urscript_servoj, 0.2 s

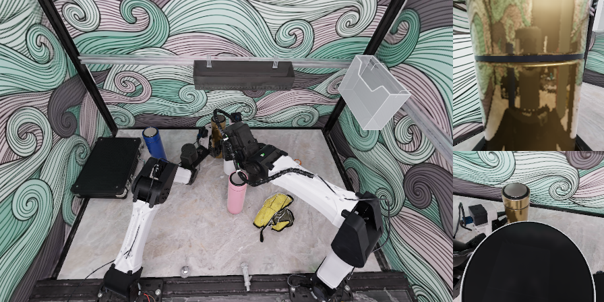R joints 43 100 89 -28 27 18, 411 -31 268, 83 13 -54, 18 -98 3, 64. L joints -21 147 87 68 21 -6, 581 25 118, 74 -66 14, -67 -74 5, 64. Camera -94 21 828, 64 -3 -77, -2 -100 2
servoj([0.7514, 1.7392, 1.5572, -0.4869, 0.4673, 0.3072]) # right
rq_move(89) # right
servoj([-0.3634, 2.5714, 1.5174, 1.1951, 0.3741, -0.1006]) # left
rq_move(89) # left

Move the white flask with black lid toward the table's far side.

servoj([0.5236, 1.8110, 1.6526, -0.3429, 0.1450, 0.0724]) # right
rq_move(194) # right
servoj([-0.3681, 2.6034, 1.5188, 1.2411, 0.3658, -0.0769]) # left
rq_move(178) # left
